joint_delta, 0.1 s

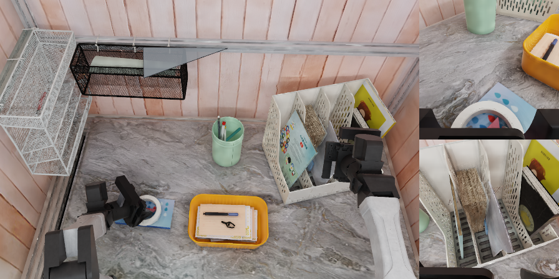R joints -1 72 72 -41 1 1, 342 -314 239, 76 -3 -65, -4 -100 0, 74. L joints 12 83 27 5 52 44, 293 251 32, 54 -69 -48, -78 -62 2, 41. Camera -192 26 1134, 57 2 -82, 4 -100 0

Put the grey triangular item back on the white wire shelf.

L518449542427521523501
